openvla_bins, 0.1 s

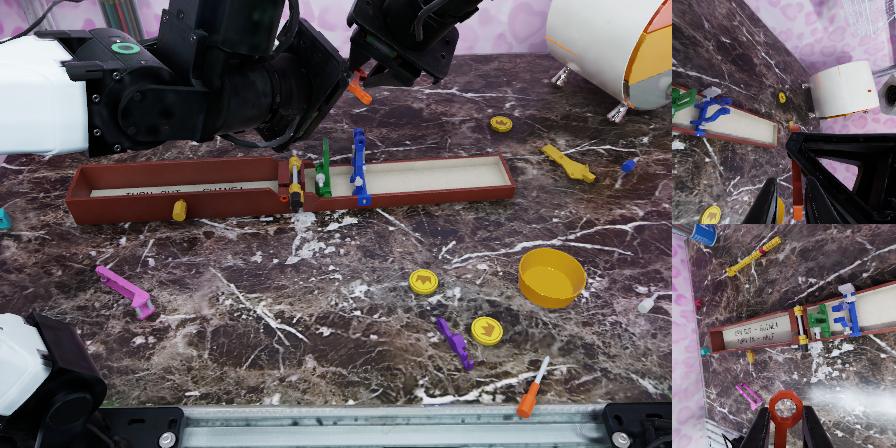R 26 -158 578, -45 26 85, 84 46 30, 19. L 1 -139 551, 51 -26 82, 56 -63 -54, 20. Camera 540, -2 -70 -72

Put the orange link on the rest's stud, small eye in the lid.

128 128 128 128 128 128 37 128 128 129 128 128 128 56
